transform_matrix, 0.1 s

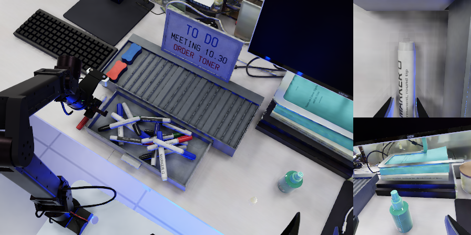R 241 -256 165, 98 19 -8, 18 -97 -17, 88. L 285 418 17, 25 -1 -97, -5 -100 0, 21. Camera 25 -26 867, 38 21 -90, 48 -88 0
right matrix: 0.106 0.178 0.978 0.241 -0.155 -0.969 0.193 -0.256 0.982 -0.172 -0.075 0.165; gripper: 0.088
left matrix: 0.968 -0.045 0.247 0.285 -0.043 -0.999 -0.013 0.418 0.247 0.002 -0.969 0.017; gripper: 0.021

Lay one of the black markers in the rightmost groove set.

right matrix: 0.105 0.178 0.978 0.241 -0.155 -0.969 0.193 -0.256 0.982 -0.172 -0.074 0.165
left matrix: 0.967 -0.044 0.251 0.286 -0.043 -0.999 -0.008 0.419 0.251 -0.003 -0.968 0.019; gripper: 0.020
